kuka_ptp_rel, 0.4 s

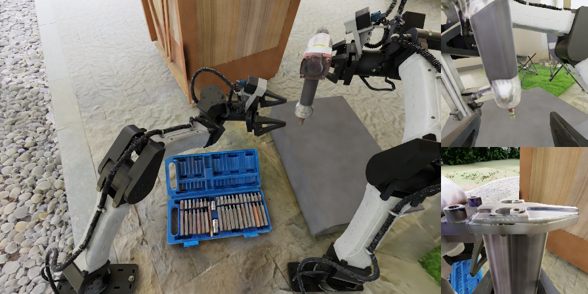R joints -13 122 138 -75 -76 -58, 465 -253 379, 35 92 -21, 93 -36 0, 38. L joints -39 137 103 60 61 -18, 367 -174 291, -21 -95 22, -98 19 -10, 75. Camera -6 7 684, 55 -4 -84, -1 -100 4

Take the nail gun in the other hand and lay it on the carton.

R: PTP_REL {A1 0.05, A2 -0.88, A3 -1.33, A4 1.71, A5 0.20, A6 0.80}
R: GRIP(0.0)
L: PTP_REL {A1 -0.09, A2 -0.12, A3 -0.28, A4 0.21, A5 -0.20, A6 -0.46}
L: GRIP(73.6)
